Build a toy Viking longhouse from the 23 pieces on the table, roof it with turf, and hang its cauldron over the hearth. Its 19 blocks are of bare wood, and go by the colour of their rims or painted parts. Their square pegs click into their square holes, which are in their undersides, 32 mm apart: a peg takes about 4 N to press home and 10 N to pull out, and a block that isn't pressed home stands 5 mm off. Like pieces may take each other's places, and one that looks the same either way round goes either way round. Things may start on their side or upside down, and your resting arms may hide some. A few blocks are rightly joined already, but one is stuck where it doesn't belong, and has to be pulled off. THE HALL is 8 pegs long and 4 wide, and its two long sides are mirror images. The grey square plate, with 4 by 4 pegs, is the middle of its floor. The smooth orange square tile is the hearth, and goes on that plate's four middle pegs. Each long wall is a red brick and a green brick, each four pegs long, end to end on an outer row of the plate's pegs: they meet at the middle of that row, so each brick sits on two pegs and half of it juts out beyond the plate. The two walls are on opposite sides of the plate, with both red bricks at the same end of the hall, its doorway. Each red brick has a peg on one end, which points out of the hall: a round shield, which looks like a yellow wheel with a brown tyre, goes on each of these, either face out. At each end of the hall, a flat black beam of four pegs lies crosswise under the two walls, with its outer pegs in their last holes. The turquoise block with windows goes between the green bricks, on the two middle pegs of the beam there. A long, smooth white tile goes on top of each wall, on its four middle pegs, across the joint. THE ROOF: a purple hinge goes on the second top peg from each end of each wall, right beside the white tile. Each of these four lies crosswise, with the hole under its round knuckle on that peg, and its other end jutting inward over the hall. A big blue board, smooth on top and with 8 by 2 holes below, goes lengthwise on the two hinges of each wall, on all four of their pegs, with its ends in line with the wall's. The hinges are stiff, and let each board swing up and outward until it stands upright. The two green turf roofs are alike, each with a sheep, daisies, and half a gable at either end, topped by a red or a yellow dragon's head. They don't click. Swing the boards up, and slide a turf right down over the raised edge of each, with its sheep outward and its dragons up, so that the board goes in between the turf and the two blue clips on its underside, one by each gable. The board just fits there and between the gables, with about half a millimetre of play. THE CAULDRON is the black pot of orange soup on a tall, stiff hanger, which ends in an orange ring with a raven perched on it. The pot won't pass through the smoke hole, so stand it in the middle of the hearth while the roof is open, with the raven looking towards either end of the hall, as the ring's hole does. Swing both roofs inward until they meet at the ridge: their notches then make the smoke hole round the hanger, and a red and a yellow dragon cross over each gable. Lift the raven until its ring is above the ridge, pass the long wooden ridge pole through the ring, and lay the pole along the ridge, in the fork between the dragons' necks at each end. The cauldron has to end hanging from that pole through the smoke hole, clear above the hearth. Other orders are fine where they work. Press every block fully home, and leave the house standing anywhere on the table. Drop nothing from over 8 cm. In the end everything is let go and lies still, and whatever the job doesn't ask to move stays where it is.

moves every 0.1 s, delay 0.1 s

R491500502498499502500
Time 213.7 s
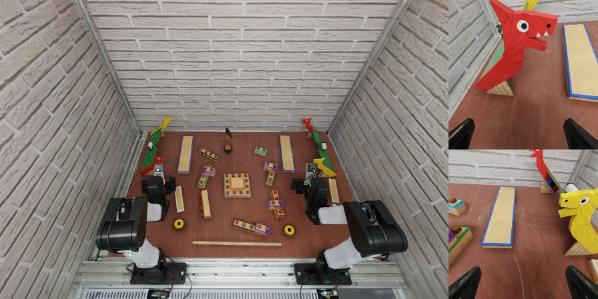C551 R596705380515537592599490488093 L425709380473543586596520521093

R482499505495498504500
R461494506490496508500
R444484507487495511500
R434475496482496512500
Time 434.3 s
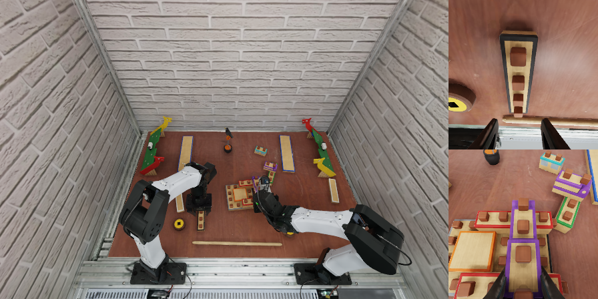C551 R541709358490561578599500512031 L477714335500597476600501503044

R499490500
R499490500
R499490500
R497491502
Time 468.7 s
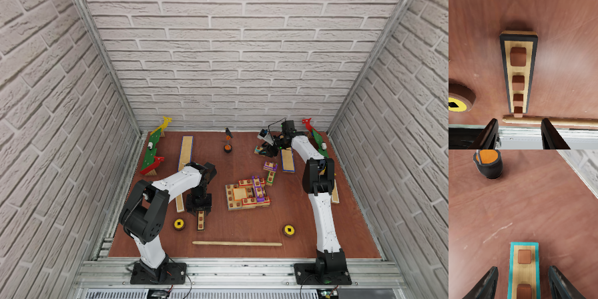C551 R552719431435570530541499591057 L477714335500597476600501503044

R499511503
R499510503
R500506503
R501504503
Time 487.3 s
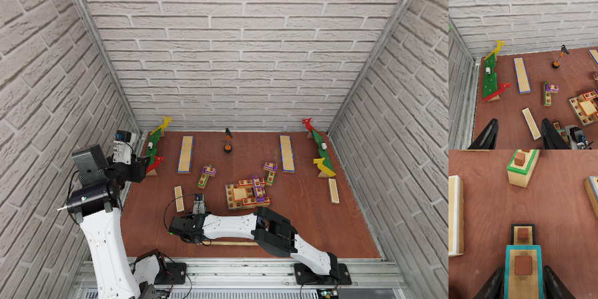C551 R476720341499571571600499503044 L434635353516550585598500481044

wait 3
R498499500
R498499500
R498498501
hold
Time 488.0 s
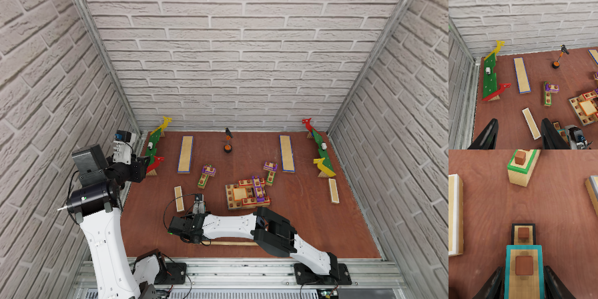C551 R475721341499571571600499503044 L434635353516550585598500481044

hold
hold
hold
hold
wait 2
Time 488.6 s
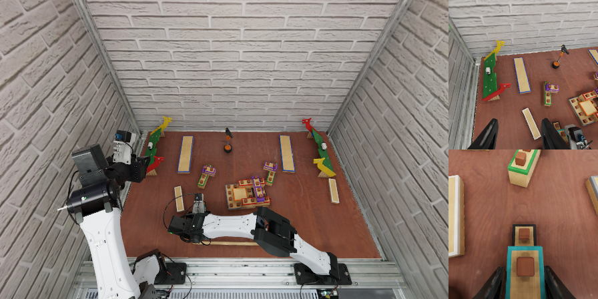C551 R475720342499571570600499503044 L434635353516550585598500481044

hold
R500497498 L500495507498503503513
R500493497 L500490515496505506513
R500482493 L503484535492512513508
R501471490 L505488552487518518500
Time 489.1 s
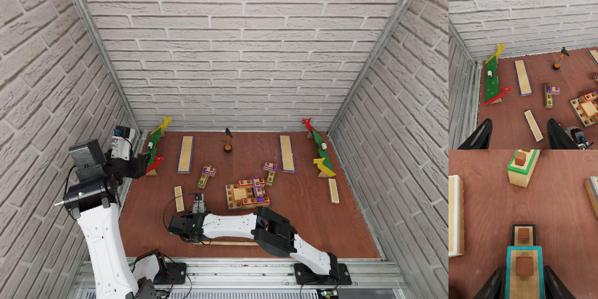C551 R475720341499571570600498503044 L434630356517550585598504479056

R507458499498502500500 L511502565483523524500
R513446506497503500500 L514518567481526527500
R526435524494506500500 L523537558480528529500
R538430538492508500500 L528546550481530530500
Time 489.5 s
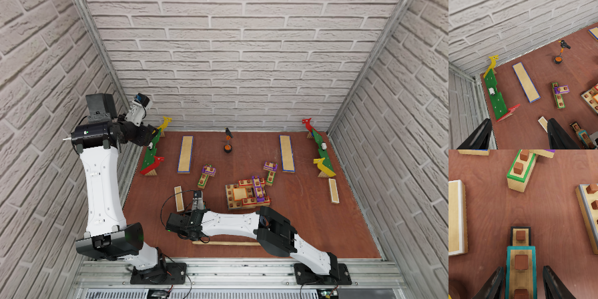C551 R477713342502573568600495502044 L438627382524564573587519455057

R554437551489510499512 L533562535480531529500
R563449553488510498512 L535573525479531528500
R570468547485508497507 L535584510477531527500
R569480541484507498500 L536584503478532526500
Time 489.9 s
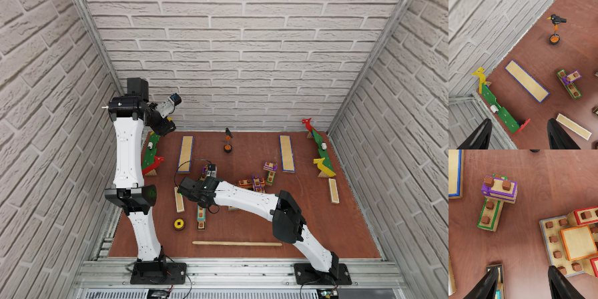C551 R492698361512579560599494489056 L450643399525579555561531427057

R571486536483506500500 L537585495478534526500
R573489533483506502500 L538584493479535525500
R576490527483506504500 L538588489478537525500
R576489523484506506500 L536589485478537525500
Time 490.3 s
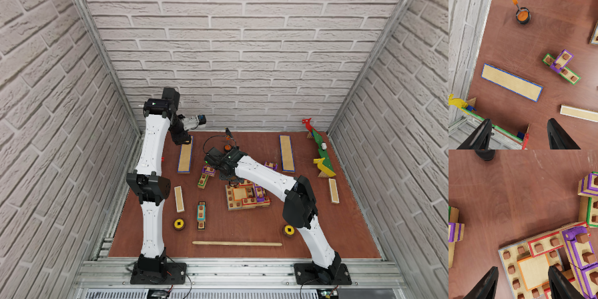C551 R517696377519588544597490477056 L464666401520592533526527407057

R576493517485506509500 L532586479478537524500
R575496512486505510500 L528581476479536522500
R569505506488504512500 L519566478484529517500
R560512504491504513500 L511554481487522514500
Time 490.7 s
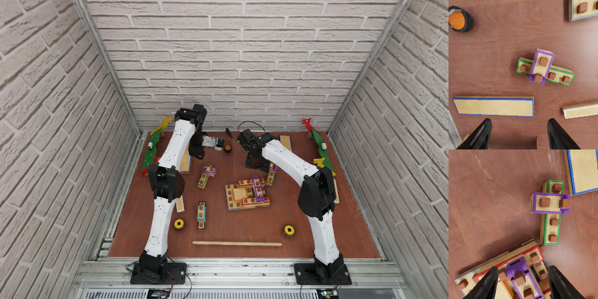C551 R545698386519595525594490466056 L476690398509599510486511402057

R539516501495501511500 L502536486491513509500
R522516502499499510500 L498520492495508506500
R502511502502497508500 L496514492495504505500
R494505503504497507500 L496512490494503504500
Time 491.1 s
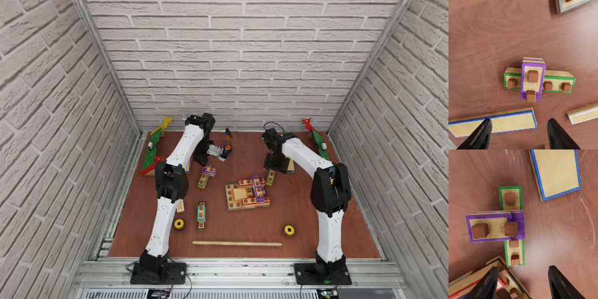C551 R563707386514598513592493460056 L479699397503600505473506404057

R492497504506497505500 L496510489494502504500
R494495503505498504500 L497510488494502504500
R495494500504498503500 L496510487493502504500
R496491500504499503500 L496510487493502504500
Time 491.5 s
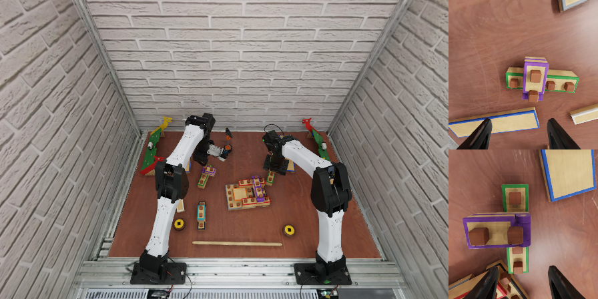C551 R562710387510598515593496462056 L479699397503600506472507404057

R496491499503499502500 L496510486493501504500
R496491498503499502500 L496510486493501504500
R497491498503499502500 L496510486493501504500
R497491498503499502500 L496508487493501504500
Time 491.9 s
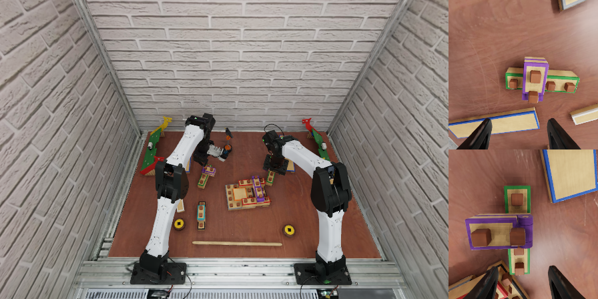C551 R561710387510598515593496462056 L479700397503600506472506404057

R497491498503500502500 L496508487493501504500
R497491498503499502500 L496508487493501504500
R497491498503500502500 L496508487493501504500
R497491498503500502500 L497508487493501504500
R497491497503500502500 L497508487493501504500
R498491498503500502500 L497507488494501503500
R498491497503500502500 L498507489495501503500
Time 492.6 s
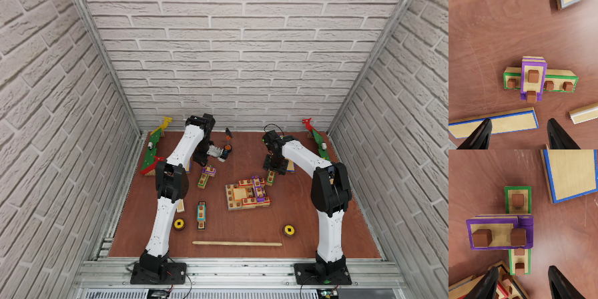C551 R561710388510598516593497463056 L479700397502600505472505404057

R498490498503500502500 L498507489495501503500
R497490497503500502500 L498507489495501503500
R497490498503500502500 L498506490495501502500
R497490498503500502500 L498505490495501502500
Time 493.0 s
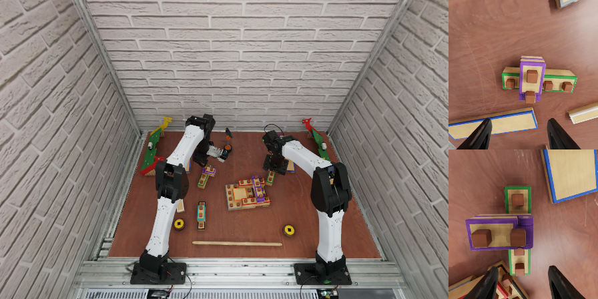C551 R561710388510598516593497463056 L478700396501600504472504404057

R498490498503500502500 L499504491496501502500
R498490498503500502500 L499504491496501502500
R497490498503500502500 L499504491496501502500
R497490497503499502500 L499504491496501502500
R497490497503500502500 L499504491496501502500
R498490498503500502500 L499503492496501502500
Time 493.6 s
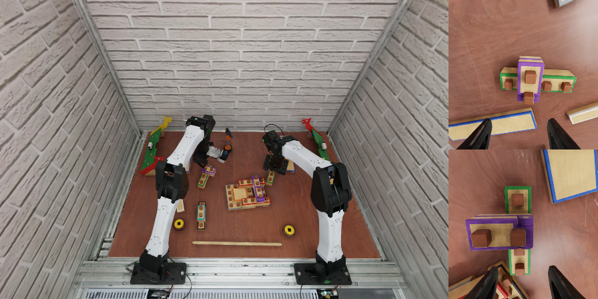C551 R561710388510598516593497463056 L478701396501600503472503404057

R497490498503500502500 L499502494497501501500
R497490498503500502500 L499501496
R497490498503500502500 L499501498
R498490498503500502500
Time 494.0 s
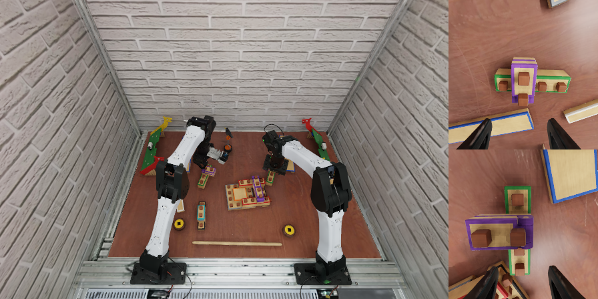C551 R561710387510598516593497463056 L478701394500600501471501404057

R497495498503499502500 L500507498
R496501499503499502500 L500512498
R496509501503499503500 L501519499
R496513502503499503500 L502516503
R496513503504499503500 L504510506505500498500
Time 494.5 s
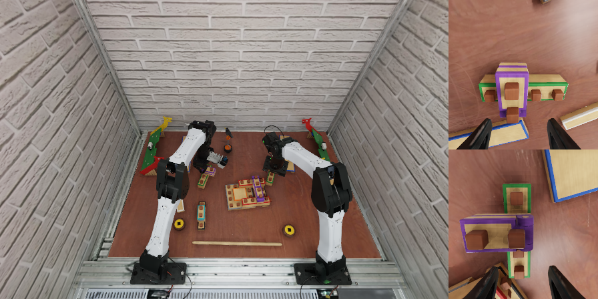C551 R561712387509598516593497463056 L477709391497600494471494405057

R496510503504499502500 L504500509507500498500
R496509504503499502500 L505493511508500497500
R496507504503499502500 L504492510507500497500
R497508503 L503492508507500498500
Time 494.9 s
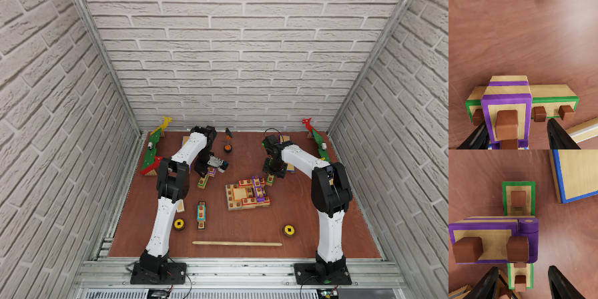C551 R561716388508598518593499463056 L477716391497600494470493405057

R497511500 L503493507506500498500
R498512499 L502493506506500498500
R498512499 L502495506505500498500
R498512499 L502497506505500498500
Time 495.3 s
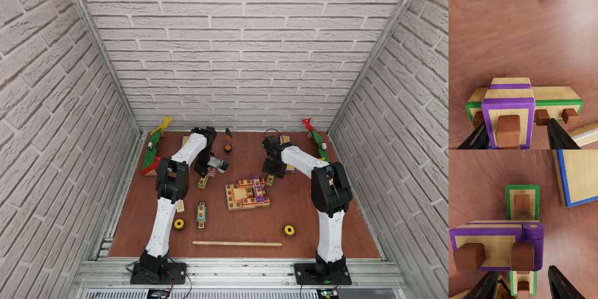C551 R561717388507598520593501463056 L478716392498600496470495405057

R498510499 L502498506504500498500
R498509498 L502497506504500498500
R498509497 L502498506503500499500
R498510497 L502497506503500499500
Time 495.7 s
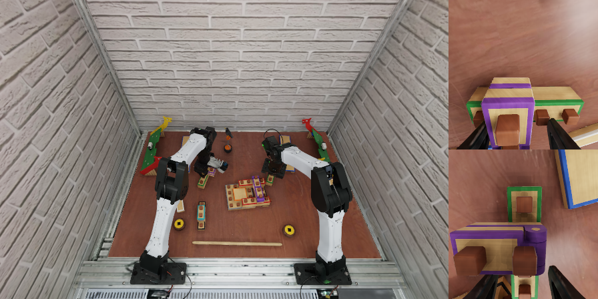C551 R560717389507597521593501463056 L478716392498600496470496405057

R498510496 L502498506503500499500
R499510496 L502498506503500499500
R499510496 L502497506503500499460
R499510496 L502498506503500499460
R498509496 L502498507503500498460
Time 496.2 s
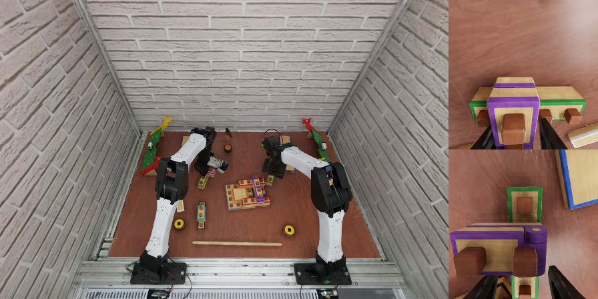C551 R560718389507597521593502463056 L478716392498600497470496405036

R498509496 L502498505503500499470
R498509496 L502498505503500499470
R499509496 L502498505503500499470
R499509496 L502498505503500499490
R499508497 L502498505503500499490
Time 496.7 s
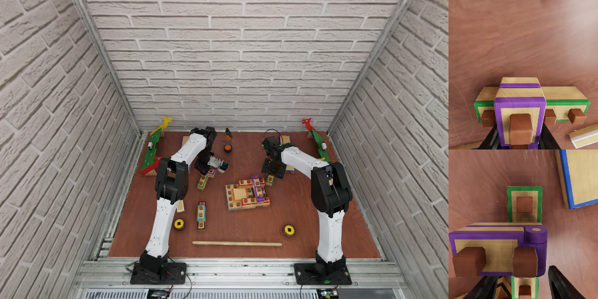C551 R560718389507598521593502463056 L478716392498600497470497405031

R499507498 L502498505503500499490
R499507498 L502498505
R499506498 L502498505
R499506498 L501498504
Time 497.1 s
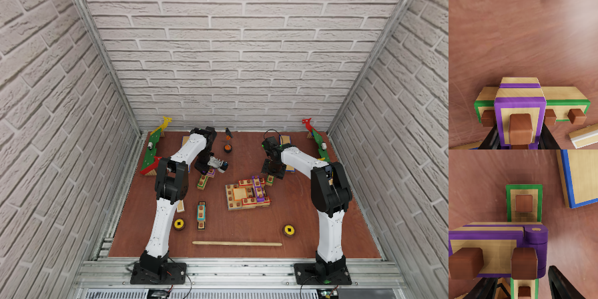C551 R560718389507598521593501463056 L478716392498600497470497405031

R499506498 L501498503
R499506498 L501498503
R499506498 L501498503
R499505498 L501498503
R500504498 L501498503
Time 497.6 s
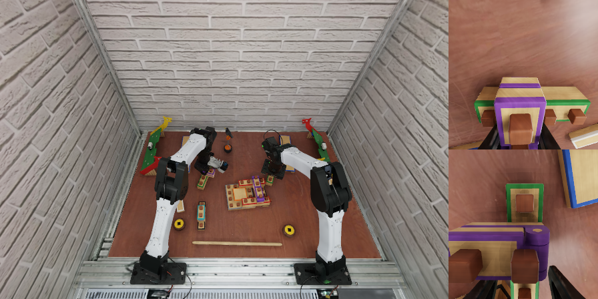C551 R560719389507598520593501463056 L478716392498600498470497405031

L501498503
L501498503
L501498503
L501498503
L501495503
R500501500 L501491503
R500501500499500499500 L501480502
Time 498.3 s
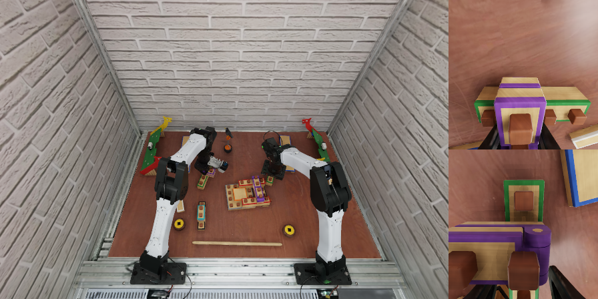C551 R560720388507598520593501464056 L478716392498600498470497405031

R501502500 L501469503
R501502501 L503458496500495499490
R502500501 L503455482496491500490
R501498501 L508461459491477501490
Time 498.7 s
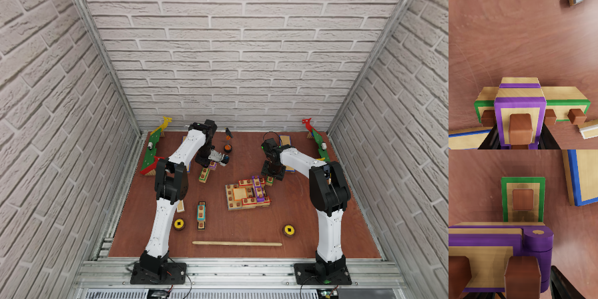C551 R560721388507598519593500464056 L480707397501600507471507404031

R501498502 L514460444490464500490
R500498501 L518460429492451499490
R500498501 L518460422494442499490
R500498501 L513466419495436498490
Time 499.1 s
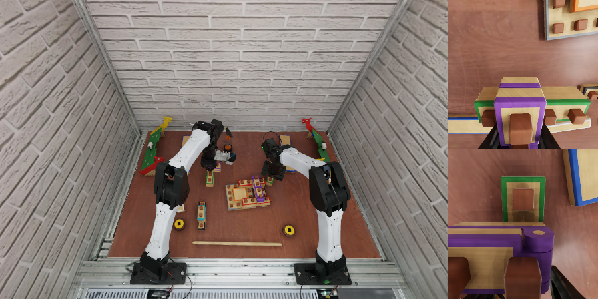C551 R560721388507598519593500464056 L486698383500600503500503400031

R501498502 L510473425497432498490
R501498502500500499460 L503484426496430498490
R501498502500500499460 L500490427496429497490
R500497502500500499461 L495496426496429497490
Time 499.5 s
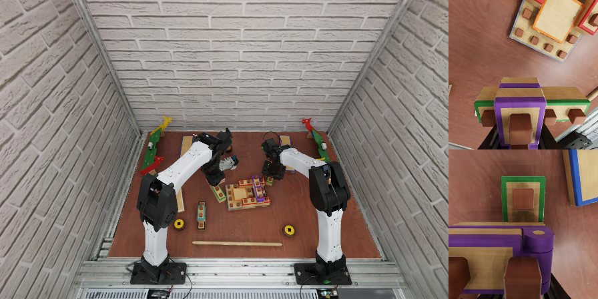C551 R560721388507598519593500464035 L490691359500600502556501417031

R501497502500500500470 L491499427497429497490
R501497502500500500470 L488506434497433498490
R500497502500500500470 L486512442497437498490
R500497501 L488518460496450499490
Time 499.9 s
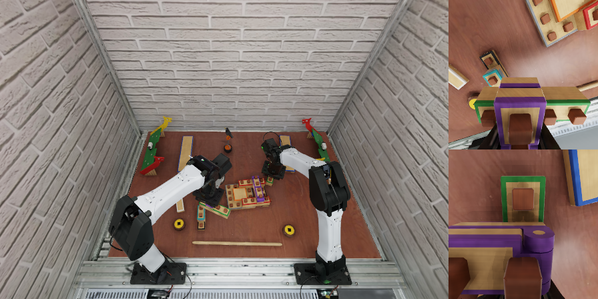C551 R560721388507598519593500464031 L488692335502600501593499464031

R499497501 L491521474497463500490
R500497501 L495518489498476500490
R499497501 L497515495498486500490
R500497501 L498508498499491500490
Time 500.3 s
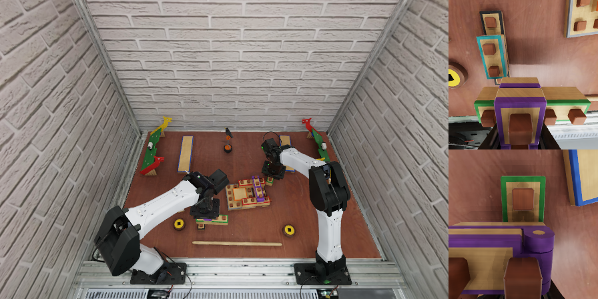C551 R560721388507598519593500464031 L485699327503600500600497496031

R500497501 L497503498499495501490
R500497501 L496501496498496501490
R500497501 L494500495497497502490
R500497501 L493500494497498503490
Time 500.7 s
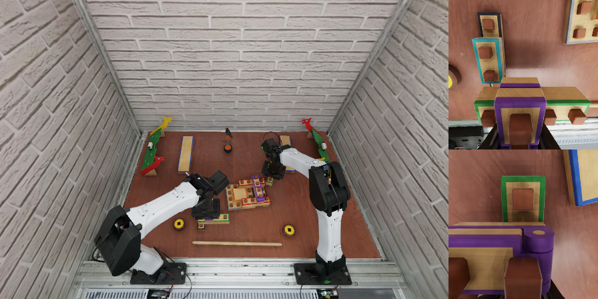C551 R560721388507598519593500464031 L487701328505600502600495500031

R500497501 L493499494497498503490
R500497501 L493499493497498503490
R500498502 L492499493497498503490
R499498502 L492499493497498503490
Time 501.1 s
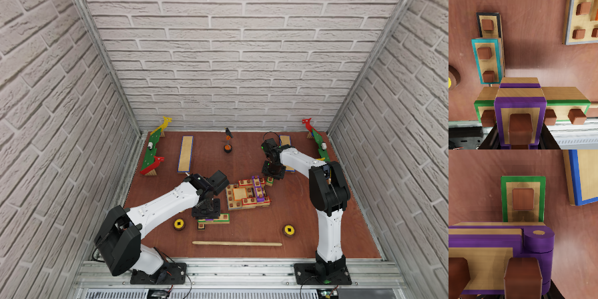C551 R560721388507598518593500464031 L487701328506600502600494501031

R499498503 L492499493497498503490
R499498503 L492498493497498503490
R499498502 L492498493497498503490
R499498502 L492498493497498503490
R499498502 L492498493497498503490
R499498503 L492498493497498503490
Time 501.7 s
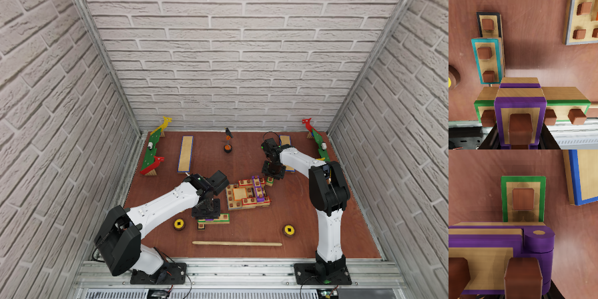C551 R560721388507598518593499464031 L487701328506600502600494501031

R499498503 L493499494497499503490
R499498502 L494499495497499503490
R499498503 L496499497
R499498503 L497499498
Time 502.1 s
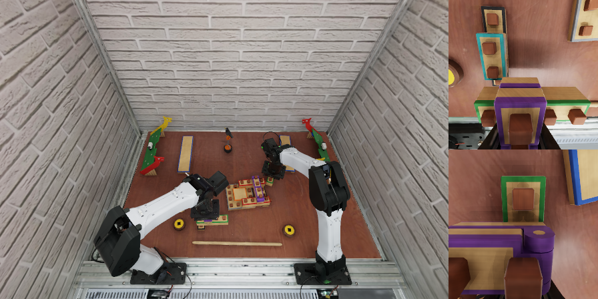C551 R560721388507598518593499464031 L485701327504600500600496502031

R499498502 L498499499
R499498503
R499498503
R499498503
R499498503
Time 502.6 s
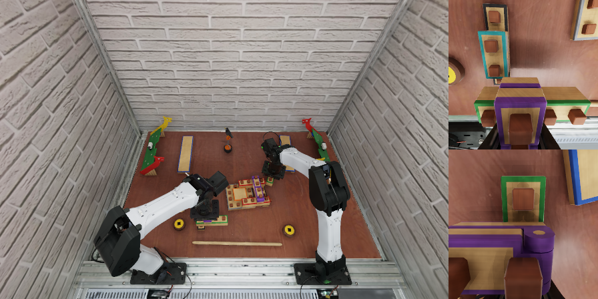C551 R560721388507598517593499464031 L485701326503600500600497502031

R499498503
R499498502
R500499502 L501499501
R500499502 L502499502
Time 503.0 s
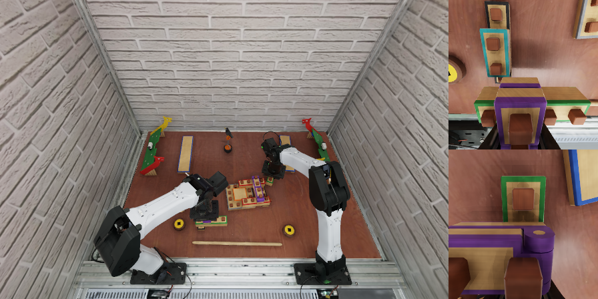C551 R560721388507598518593499464031 L485701326502600499600498502031

L502499502
R499496502 L502500502
R500493502 L501501502
R500485502 L501503501
R500478501 L501505501
R500470500 L501507501
R500464499 L501510502
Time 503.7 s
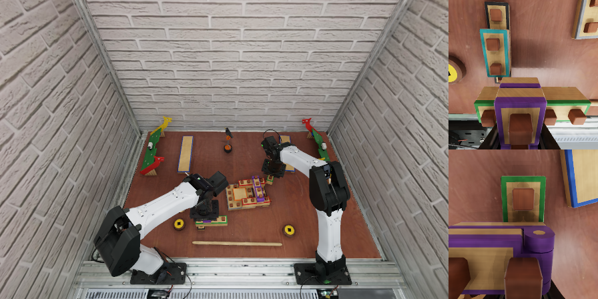C551 R560718389507598518593500464031 L485701326503600499600497502031

R501461497 L500512502
R501461496 L500513501
R502463495 L500512500
R502467495 L500511500
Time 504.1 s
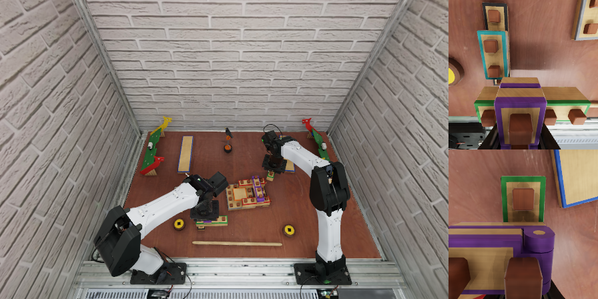C551 R560711389508598517593499464031 L485702326503600500600497502031

R502469495 L500513501
R501471496 L499514501
R501471497503501501490 L499515500
R500474499504501501490 L499516501
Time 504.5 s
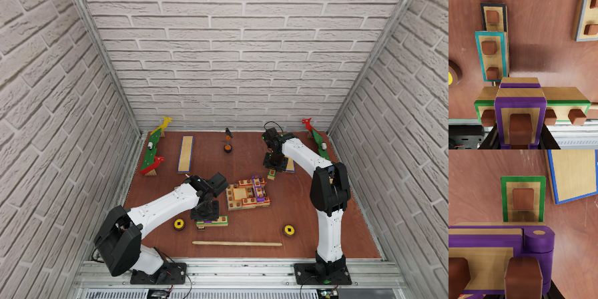C551 R560707388508599515593498464031 L485703326504600500600496502031

R501478499504501501490 L499517501
R501481499504501501490 L500515501
R501482499504501501490 L499515501
R500482500504501501490 L499513502
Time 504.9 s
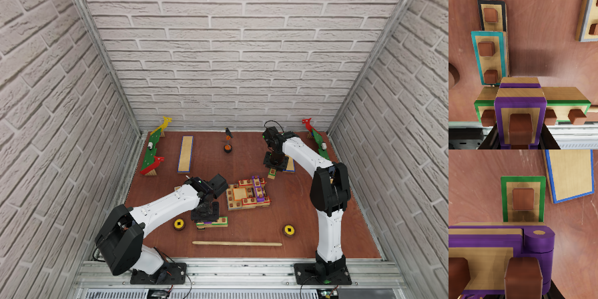C551 R560705388508599515593497464031 L485705326503600500600497502031

R500482500504501501490 L499513501
R500481501504501501490 L499512501
R501482501505501501490 L499511501
R501483501505501501490 L498510500
